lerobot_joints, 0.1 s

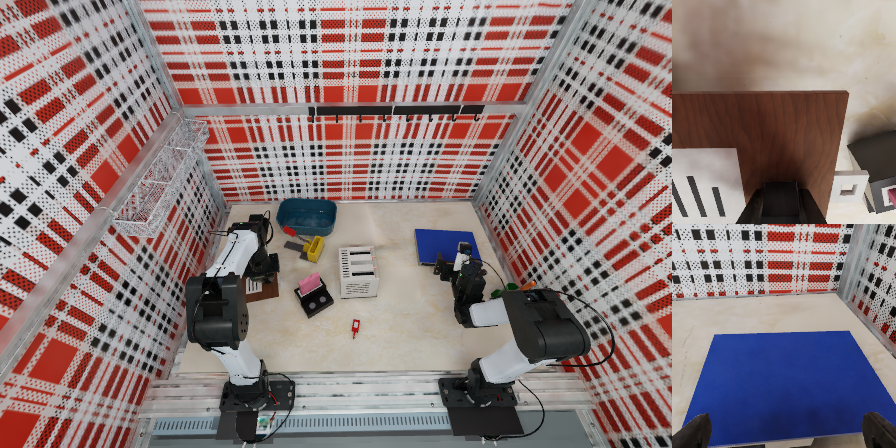R joints 3 90 17 58 14 0, 382 -322 107, 96 -17 -24, -16 -99 6, 91. L joints 1 98 77 -68 1 -10, 311 306 103, 1 0 -100, 19 -98 0, 18. Camera -138 87 896, 65 -1 -76, -1 -100 0
{"right_j1.pos": 3.2, "right_j2.pos": 89.9, "right_j3.pos": 17.5, "right_j4.pos": 58.4, "right_j5.pos": 13.9, "right_j6.pos": 0.0, "right_grip.pos": 100, "left_j1.pos": 1.4, "left_j2.pos": 98.1, "left_j3.pos": 76.6, "left_j4.pos": -67.7, "left_j5.pos": 0.8, "left_j6.pos": -9.9, "left_grip.pos": 20}

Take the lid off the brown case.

{"right_j1.pos": 3.2, "right_j2.pos": 89.9, "right_j3.pos": 17.5, "right_j4.pos": 58.4, "right_j5.pos": 13.9, "right_j6.pos": 0.0, "right_grip.pos": 100, "left_j1.pos": -0.1, "left_j2.pos": 99.4, "left_j3.pos": 80.9, "left_j4.pos": -71.0, "left_j5.pos": 1.0, "left_j6.pos": -11.4, "left_grip.pos": 0}
